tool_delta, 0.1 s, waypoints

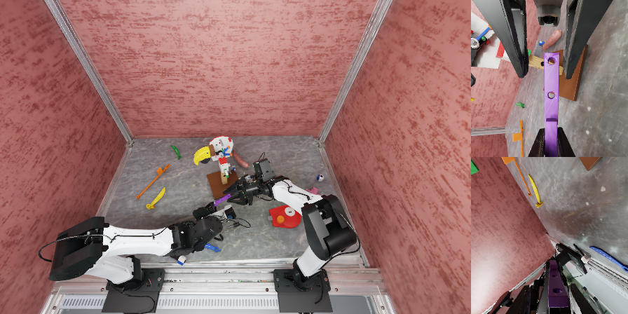R -28 728 397, -91 42 -6, 40 80 -45, 34. L -90 747 363, 18 41 90, 40 81 -44, 9. Camera 889, 0 77 64, 100 0 0

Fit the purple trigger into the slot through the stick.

R502505500499501502499 L500500500500500499491
